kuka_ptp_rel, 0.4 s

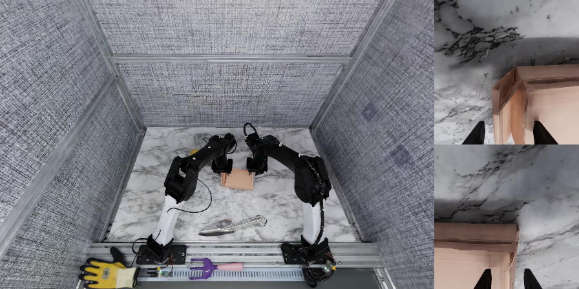R joints 25 120 96 -64 -4 33, 361 -118 54, -1 7 -100, -14 -99 -7, 30. L joints -33 131 111 -67 7 -26, 366 35 46, -3 -13 -99, -13 -98 14, 44. Camera -124 72 881, 64 0 -77, 0 -100 0

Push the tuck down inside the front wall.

R: PTP_REL {A1 -0.99, A2 -0.99, A3 -1.57, A4 0.50, A5 -0.03, A6 -0.96}
R: GRIP(30.4)
L: GRIP(43.9)
